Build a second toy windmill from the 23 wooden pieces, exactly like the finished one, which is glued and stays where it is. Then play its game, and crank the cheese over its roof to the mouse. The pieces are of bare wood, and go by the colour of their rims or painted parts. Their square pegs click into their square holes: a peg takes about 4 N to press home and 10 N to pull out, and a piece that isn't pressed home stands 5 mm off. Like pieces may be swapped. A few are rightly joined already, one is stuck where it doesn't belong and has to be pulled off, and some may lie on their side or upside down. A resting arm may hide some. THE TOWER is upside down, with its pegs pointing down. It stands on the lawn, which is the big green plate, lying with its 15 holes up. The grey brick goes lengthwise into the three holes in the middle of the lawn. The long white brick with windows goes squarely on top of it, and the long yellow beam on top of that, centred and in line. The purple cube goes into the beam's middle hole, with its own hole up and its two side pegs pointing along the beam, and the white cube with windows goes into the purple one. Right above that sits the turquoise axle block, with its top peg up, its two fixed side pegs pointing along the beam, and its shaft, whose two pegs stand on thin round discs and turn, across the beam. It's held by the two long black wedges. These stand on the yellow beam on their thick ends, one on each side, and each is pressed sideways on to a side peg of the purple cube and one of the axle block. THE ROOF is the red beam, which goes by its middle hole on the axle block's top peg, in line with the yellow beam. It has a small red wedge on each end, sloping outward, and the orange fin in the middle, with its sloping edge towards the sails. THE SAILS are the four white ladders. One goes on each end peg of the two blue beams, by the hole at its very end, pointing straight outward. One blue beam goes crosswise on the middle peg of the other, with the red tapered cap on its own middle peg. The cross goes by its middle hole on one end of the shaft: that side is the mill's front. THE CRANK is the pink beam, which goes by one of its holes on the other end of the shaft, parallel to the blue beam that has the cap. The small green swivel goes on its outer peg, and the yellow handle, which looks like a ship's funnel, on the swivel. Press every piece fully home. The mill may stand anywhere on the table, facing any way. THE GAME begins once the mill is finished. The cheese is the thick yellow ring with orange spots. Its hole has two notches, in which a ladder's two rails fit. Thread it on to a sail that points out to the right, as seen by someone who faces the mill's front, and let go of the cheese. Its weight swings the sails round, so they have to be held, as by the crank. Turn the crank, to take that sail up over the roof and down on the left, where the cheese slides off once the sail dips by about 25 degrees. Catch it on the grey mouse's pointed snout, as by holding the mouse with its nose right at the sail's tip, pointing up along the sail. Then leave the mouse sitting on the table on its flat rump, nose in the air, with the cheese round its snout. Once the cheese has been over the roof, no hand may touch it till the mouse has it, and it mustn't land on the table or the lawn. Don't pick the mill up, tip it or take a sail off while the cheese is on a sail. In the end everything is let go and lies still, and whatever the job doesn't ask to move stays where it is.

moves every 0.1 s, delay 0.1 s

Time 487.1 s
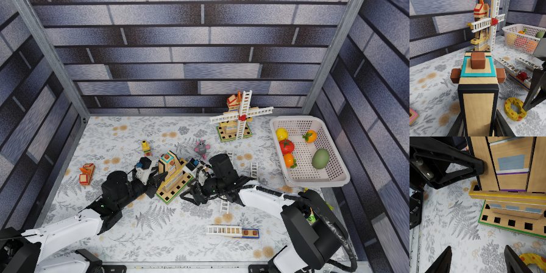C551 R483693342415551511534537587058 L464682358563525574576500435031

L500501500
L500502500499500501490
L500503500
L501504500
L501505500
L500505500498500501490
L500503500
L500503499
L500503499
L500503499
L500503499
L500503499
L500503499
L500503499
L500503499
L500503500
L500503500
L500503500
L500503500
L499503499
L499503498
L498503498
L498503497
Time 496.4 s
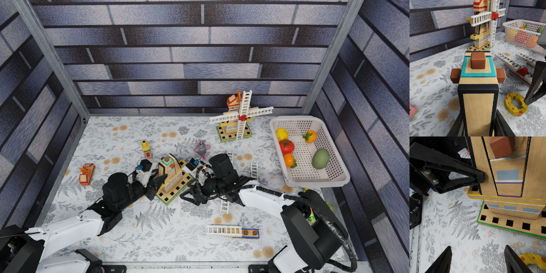C551 R483693342415551511534537587058 L463685357563527573576500435031

L501486502
L501486502
L501487502
L501487502
L501487502
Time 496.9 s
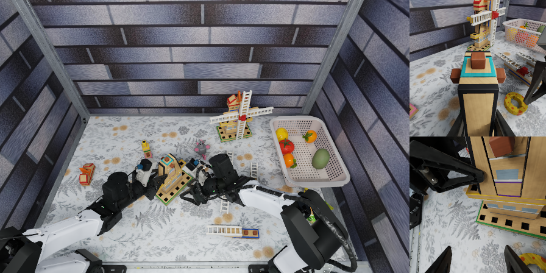C551 R483693342415551511534537587058 L463684357562528573576500435031

L501487502
L501488502
L501488502
L502488502
L502488502
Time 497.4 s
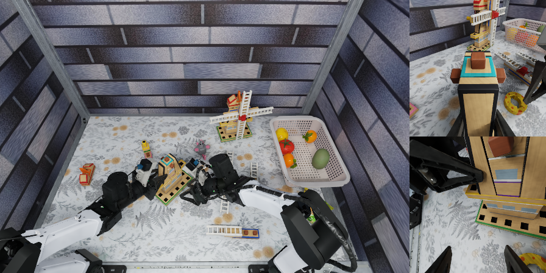C551 R483693342415551511534537587058 L463684357562528573576500435031

L501488503
L501488503
L501488503
L502488502
L501488502
L501488503
L501491503
L502494502
L502496502
L502499502
L501502502
L501504501
L500503500
